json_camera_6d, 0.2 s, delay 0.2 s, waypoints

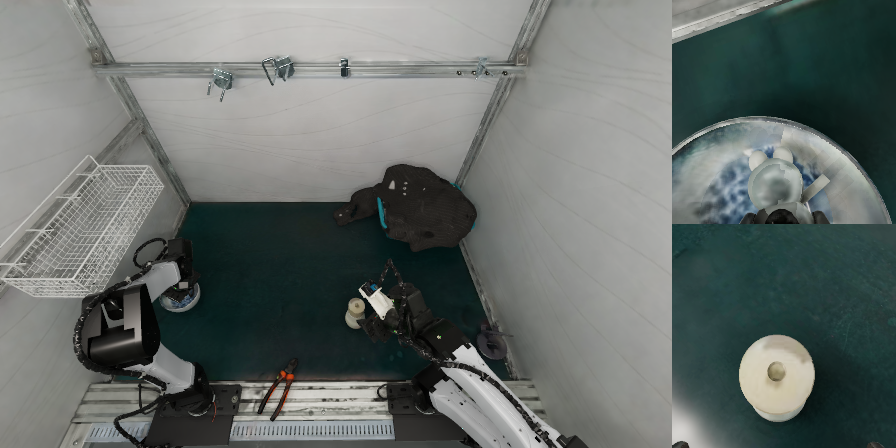R 95 245 768, -49 8 87, 71 -53 45, 79. L -508 214 901, -48 42 77, 33 -73 60, 27. Camera 883, 0 -65 -76
{"right": {"position": [0.095, 0.245, 0.768], "rotation": [-0.495, -0.844, -0.209, 0.715, -0.532, 0.455], "gripper": 0.079}, "left": {"position": [-0.508, 0.214, 0.901], "rotation": [-0.814, -0.541, -0.210, 0.331, -0.729, 0.599], "gripper": 0.027}}

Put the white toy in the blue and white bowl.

{"right": {"position": [0.095, 0.244, 0.768], "rotation": [-0.496, -0.844, -0.205, 0.715, -0.531, 0.456], "gripper": 0.080}, "left": {"position": [-0.502, 0.239, 0.915], "rotation": [-0.837, -0.521, -0.168, 0.325, -0.720, 0.613], "gripper": 0.000}}
